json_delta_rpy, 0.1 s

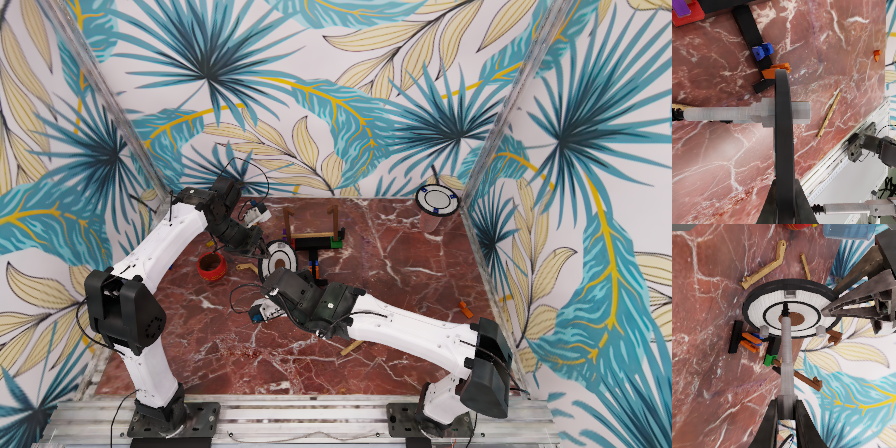R 248 16 247, 72 26 -65, 56 35 76, 14. L 347 111 209, -2 -58 -82, -31 -77 56, 9. Camera -110 -60 911, 63 -2 -78, 0 -100 2

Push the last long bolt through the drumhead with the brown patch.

{"right": {"position": {"x": 0.6, "y": 2.5, "z": -2.1}, "grip": 0.00}, "left": {"grip": 0.00}}
